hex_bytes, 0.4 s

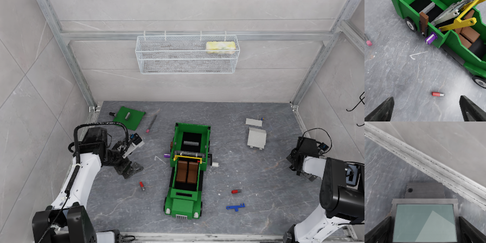R 547 857 450, 57 74 36, 54 -1 -84, 86. L -188 740 407, 50 79 36, 60 -2 -80, 89. Camera 899, 0 78 63, 100 0 0

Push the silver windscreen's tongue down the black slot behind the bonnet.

7B87A665F8747C25B78587AD9FC8C16AD9729750AF
